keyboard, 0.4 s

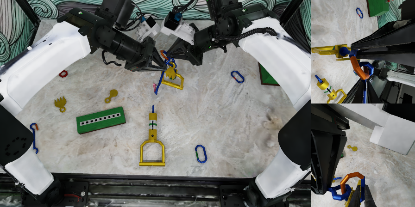R 38 474 385, -76 63 12, 16 0 99, 6. L 9 469 333, 78 62 -7, 58 -77 -26, 6. Camera 698, -2 91 42, 100 2 0

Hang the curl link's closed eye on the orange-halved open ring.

R> r1 x6 L> d1 x6
